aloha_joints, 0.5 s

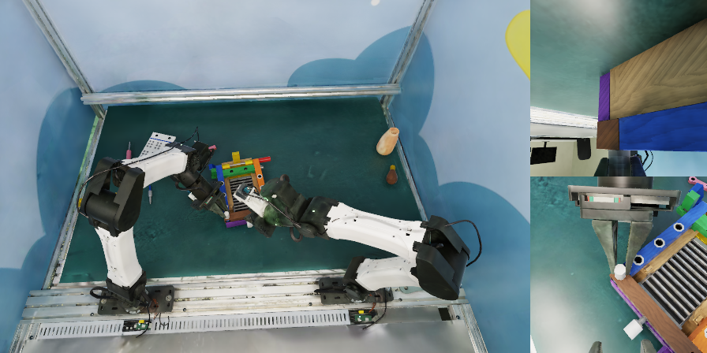R joints 56 68 41 -17 -3 -3, 185 -19 153, 36 63 -69, 87 -50 0, 24. L joints -26 111 72 -59 43 -77, 232 64 73, -39 -56 -73, 81 -58 1, 13. Camera -196 -40 946, 54 -3 -84, -5 -100 0
[-0.456, 1.936, 1.257, -1.035, 0.749, -1.342, 0.14, 0.982, 1.178, 0.721, -0.303, -0.051, -0.053, 0.26]

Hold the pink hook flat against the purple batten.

[-0.445, 1.928, 1.270, -1.053, 0.755, -1.334, 0.31, 0.982, 1.178, 0.721, -0.303, -0.051, -0.053, 0.26]
